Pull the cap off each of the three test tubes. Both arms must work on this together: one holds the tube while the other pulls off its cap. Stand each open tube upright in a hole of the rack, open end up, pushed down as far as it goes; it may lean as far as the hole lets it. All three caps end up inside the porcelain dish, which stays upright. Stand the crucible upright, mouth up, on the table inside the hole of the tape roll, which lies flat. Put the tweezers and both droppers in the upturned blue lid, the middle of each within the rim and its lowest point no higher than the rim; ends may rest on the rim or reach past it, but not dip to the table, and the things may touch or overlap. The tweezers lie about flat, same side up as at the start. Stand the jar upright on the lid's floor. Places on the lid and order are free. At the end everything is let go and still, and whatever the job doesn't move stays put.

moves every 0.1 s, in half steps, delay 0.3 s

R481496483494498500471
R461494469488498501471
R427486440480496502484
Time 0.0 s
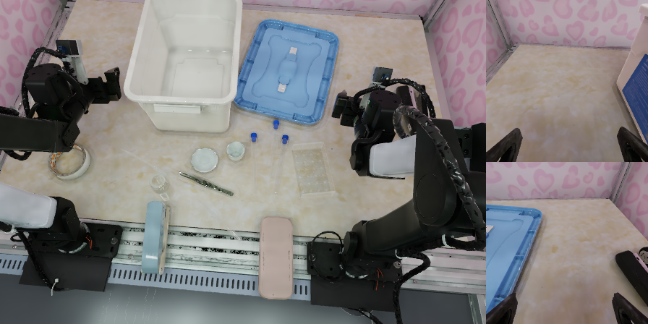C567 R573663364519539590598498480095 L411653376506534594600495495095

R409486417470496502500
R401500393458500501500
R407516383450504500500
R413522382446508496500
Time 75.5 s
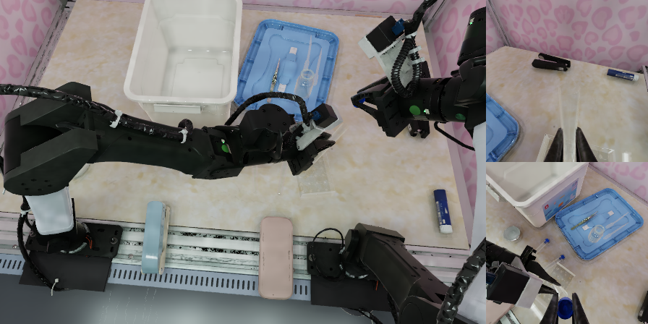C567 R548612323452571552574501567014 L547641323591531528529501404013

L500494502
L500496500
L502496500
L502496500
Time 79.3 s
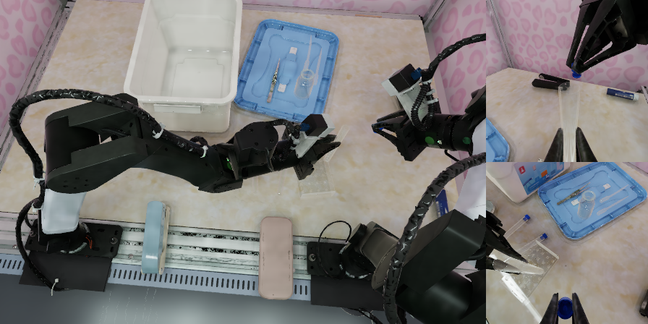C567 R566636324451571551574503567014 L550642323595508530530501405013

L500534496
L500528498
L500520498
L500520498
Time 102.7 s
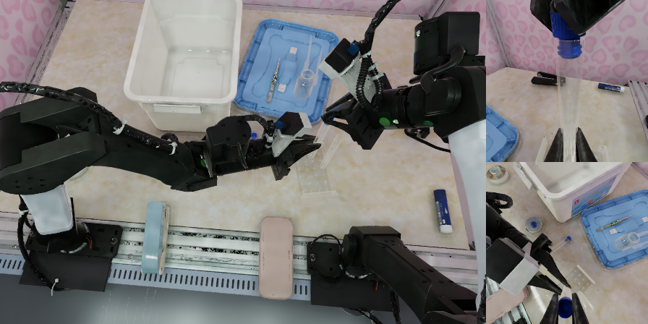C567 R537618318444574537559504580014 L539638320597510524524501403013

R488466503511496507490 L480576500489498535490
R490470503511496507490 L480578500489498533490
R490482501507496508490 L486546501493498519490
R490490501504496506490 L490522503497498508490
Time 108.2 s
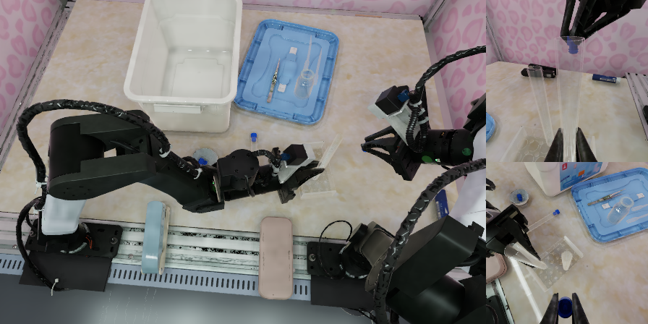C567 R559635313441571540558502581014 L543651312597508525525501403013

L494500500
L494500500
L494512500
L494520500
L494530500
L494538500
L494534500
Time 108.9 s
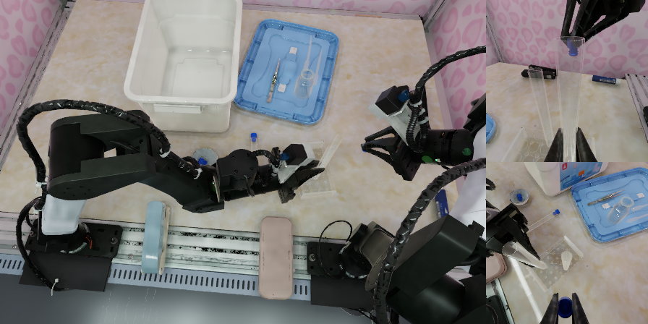C567 R559635313441571540558502581014 L543650312597507525525501403013

L494524500
L494520500
L496518500
L496522500
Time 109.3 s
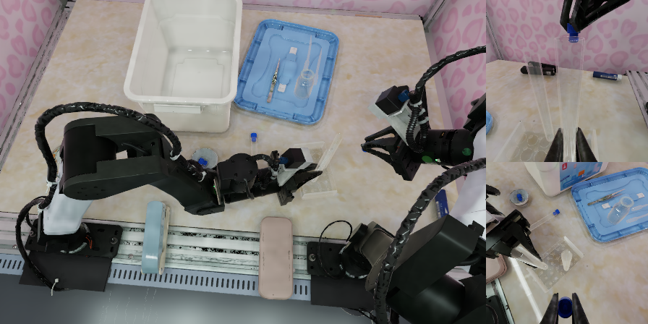C567 R559635313441571540558502581014 L543655312597507525525501403013

L496526500
L496518500
L496510500
L496506500
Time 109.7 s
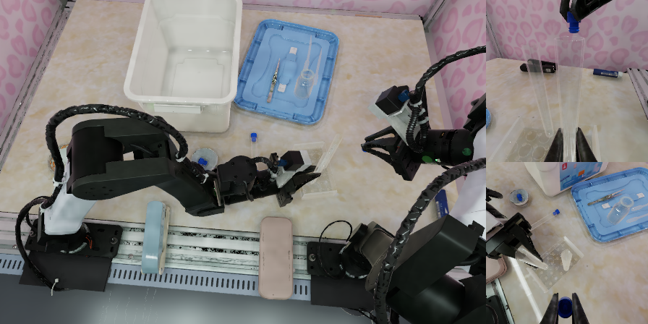C567 R559635313441571540558502581014 L543657312597507525525501403013

L496504500
L496506500
L496508500
L498508498
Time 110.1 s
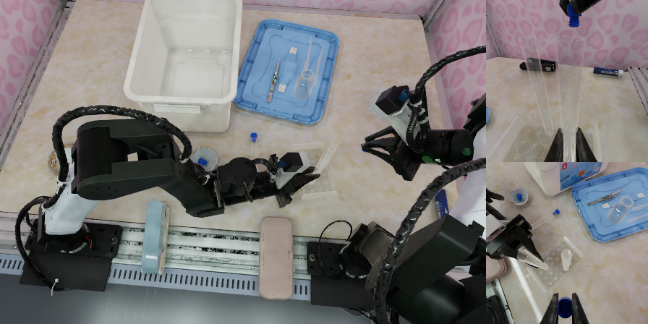C567 R559635313441571540558502581014 L543658312597507525525501403013

L498506498
L500504498
hold
hold
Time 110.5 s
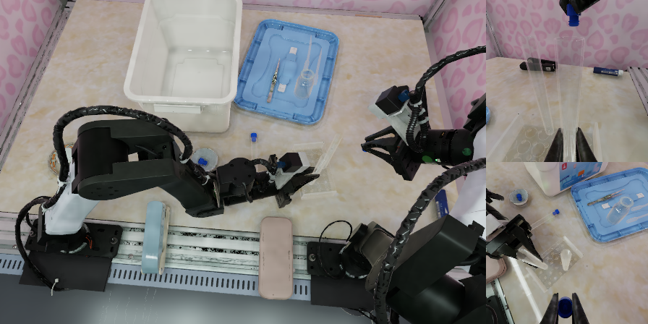C567 R559635313441571540558502581014 L542659312597507525525501403013

hold
L500502500500502500518
L500502500500502500518
L500502500500502500515
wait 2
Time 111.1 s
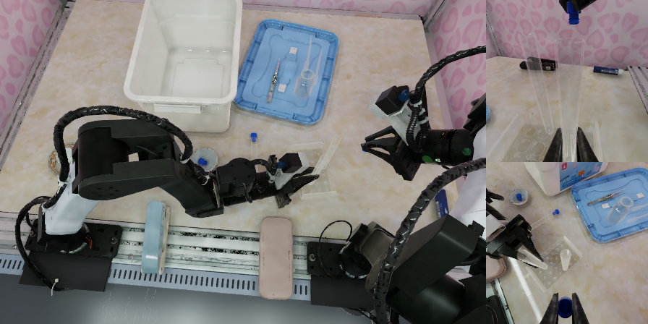C567 R559635313441571540558502581014 L542659312597508525525501403022

hold
L473492492
L447486486
L405472489493492509500
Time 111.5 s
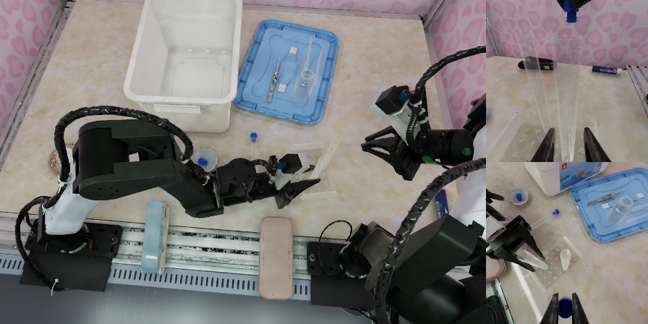C567 R559635313441571540558502581014 L542659312597508524524501403029

L383434497489486509500
L367406514483476511500
L356418525478468522500
L342452530473460536500
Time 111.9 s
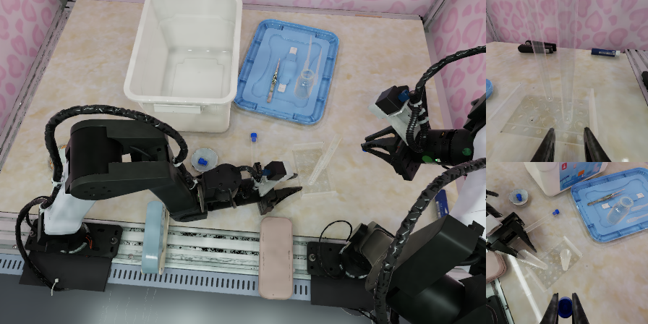C567 R559635313441571540558502581014 L531664309596517524524500403029

L333482525468456551500
R475490490498498496490 L328496511465452561500
R452478482498496494490 L322508504461448571500
R413458465495492492490 L325512494462446579500
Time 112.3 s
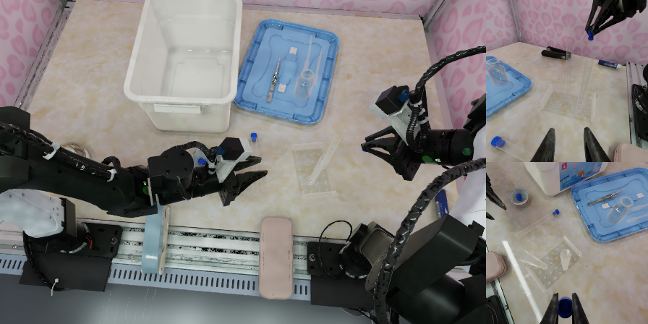C567 R559635313441571540558502581014 L509644310592521534536493407029

R392446452491492491490 L324490484464442577500
R376458454487496489490 L332476479471446570500
R373470466487504489490 L336474483477448564500
R384514505493514492490 L353490493484454557500
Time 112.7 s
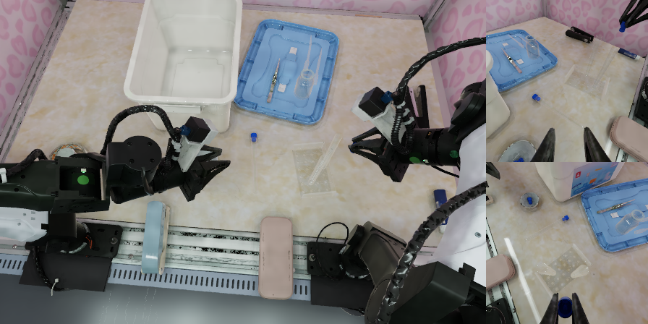C567 R549632310440572536551500586014 L491638311579543544553488416029

R393552548498528498490 L376504502490462549500
R394574583504536504490 L404518508495474539500
R384566601515532511490 L433512509500482526500
R368546613521526516490 L452502508503488518500
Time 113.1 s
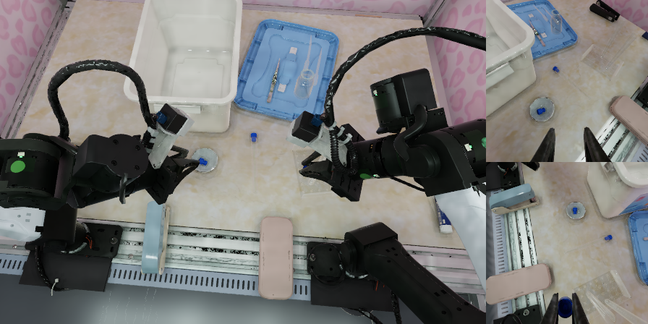C567 R526630297439577517531503595014 L477630306560563549569490428029

R356536614526520522490 L467494509505492512500
R356520608528516526490 L473490508507492508500
R361514597528514528490 L477488510506494506500
R376494588530512530490 L481488508504494506500
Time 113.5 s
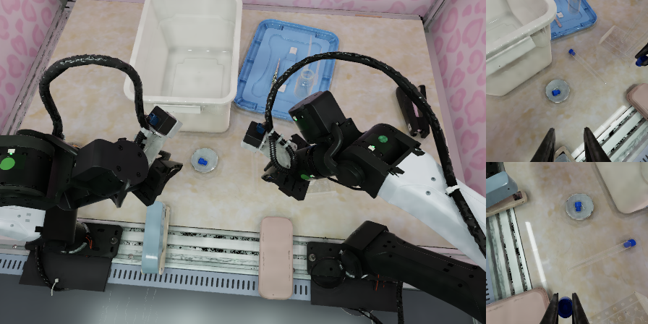C567 R511649303445582515537508593014 L470633306549571551575496433029

R390488577528510528490 L484492505504496504500
R413476565526508526490 L488496503
R428468558524508524490 L492500501
R444454549522506522490 L496502500
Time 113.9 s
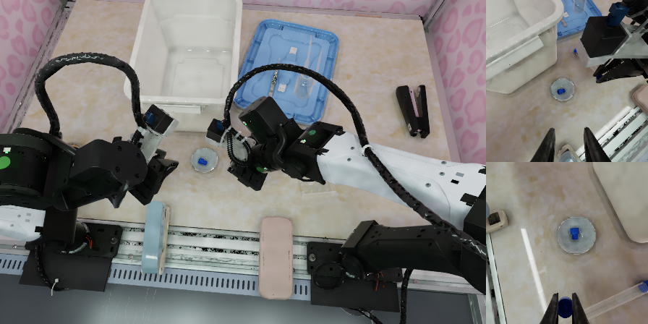C567 R494661311444581517538507592014 L468632307547571553576499435029

R455450542520506521490 L500504500
R463448537518506519490 L502504500
R465450535517506517490 L502504500
R466452533517506517490 L502504500
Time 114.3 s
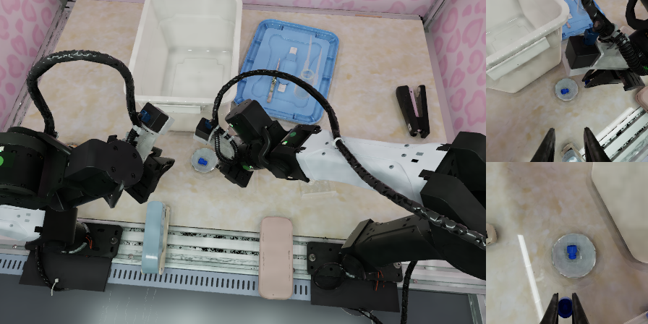C567 R488664315441579520539506592014 L466631307546570555577500436029

R468454533515506517490 L502504500
R472460528513504515490 L502504500
R481472520511504509490 L502504500
R491484511506502506490 L502504498
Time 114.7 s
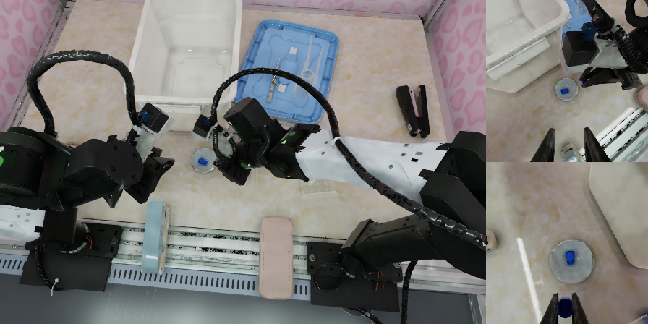C567 R486662316439576522539504592014 L466631307545570555577500436029

R496494504 L502504498
L502504498
L502504500
L502504500
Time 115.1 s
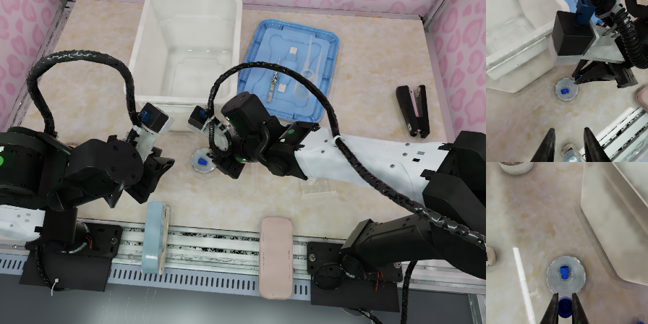C567 R483658319436572527541502591014 L466631307546570555577500436029

hold
hold
hold
R489520513
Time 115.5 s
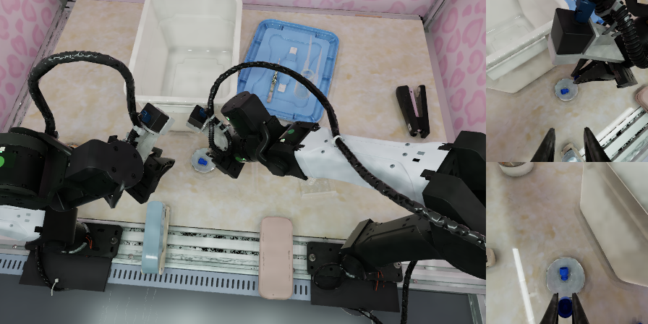C567 R483658320436572527541502591014 L466631307546570555577500436029

R476540526
R471556534
R470558532
R478542526
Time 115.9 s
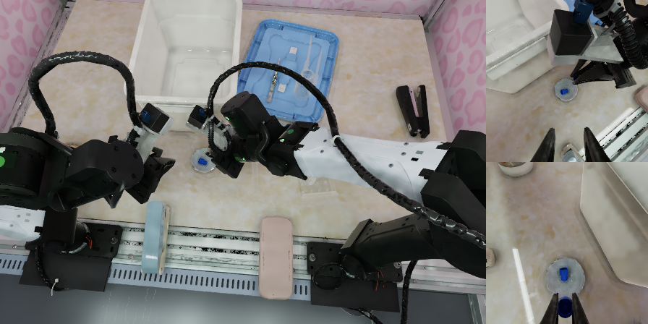C567 R482659320436572527541502591014 L466631307546570555577500436029

R483530519504498506490
R489516511504498506490
R496510506
R502510500502498502514
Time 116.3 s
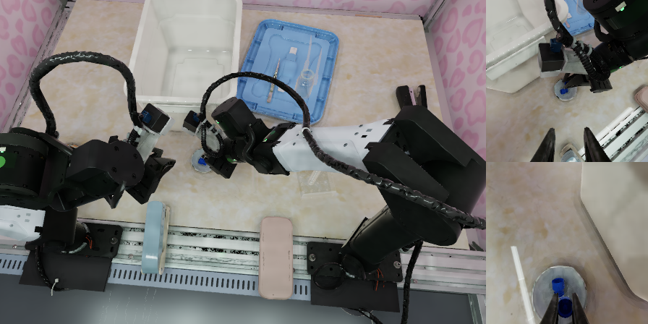C567 R479669323438574526541503591014 L466632307546570554577499436029

R506512498500498500512
R508514495500498498509
R510518495
R510516493
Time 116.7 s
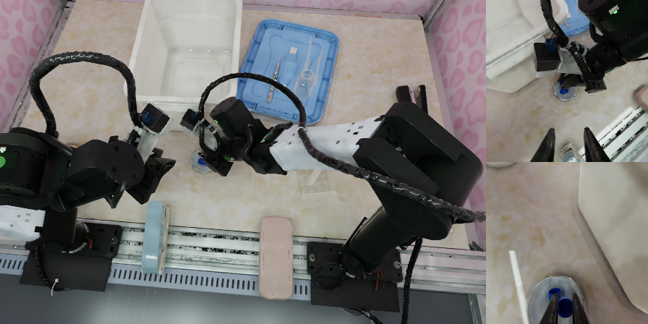C567 R477669325435571528541502591020 L466632307546570554577500436029

R506514496
R513486491
R521458488
R550426470500502500512
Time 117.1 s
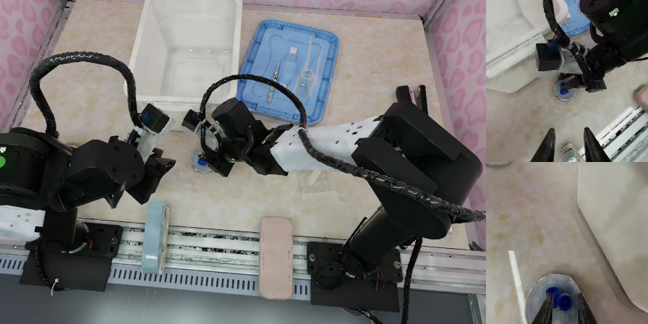C567 R478670325436571528541501591025 L466632307546570554577500436029

R575402456500504502512
R601404438500508500507
R617422429496512496500
R631440434491512491500
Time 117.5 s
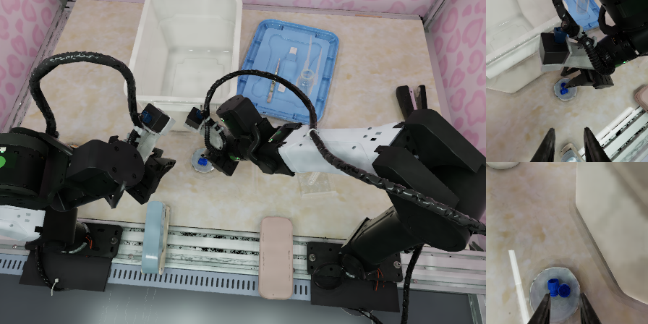C567 R481664324435570529541500591033 L466632307546570554577500436029

R638448449489512487500
R639454487485506483500
R631454510480496481500
R615444537481484483500 L520510504492494507500
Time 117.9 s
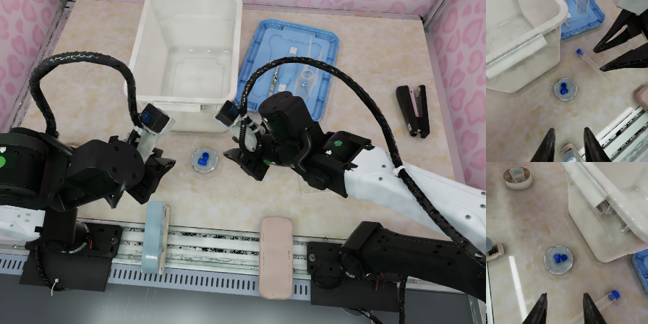C567 R497646317433565537547498588036 L466632307546570554577500436029

R599440540483474489500 L543522511483486511500
R593444533483468493500 L582538518471474516500
R588446525486468497500 L608540524461462517500
R588434517492470503500 L622540525455456516500
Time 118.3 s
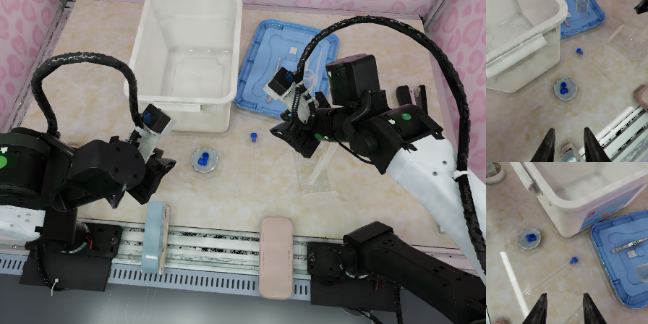C567 R520635326442570540555498583036 L467633307544572554577501436029

R585428515494474506500 L620540525453452514500
R577436508493478511500 L604544524451448516500
R564442501493480513500 L586550519447448520500
R543452489491482513500 L562554517446446522500
